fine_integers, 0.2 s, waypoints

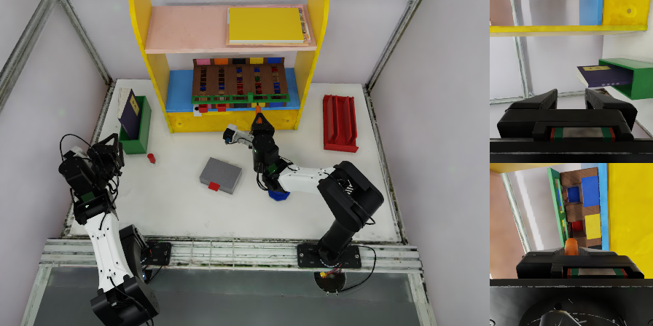R 393 -75 216, 100 4 -5, -6 14 -99, 18. L 271 350 250, 98 -8 -16, -16 2 -99, 35. Camera -198 -24 969, 49 -1 -87, 1 -100 1
39300,-7459,21551,-11667,12819,-10505,1805,27114,34950,25041,-12814,13984,-11819,3528

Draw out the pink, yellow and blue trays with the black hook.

39601,-7269,21634,-11594,12707,-10469,0,27113,34946,25060,-12798,13992,-11821,3620
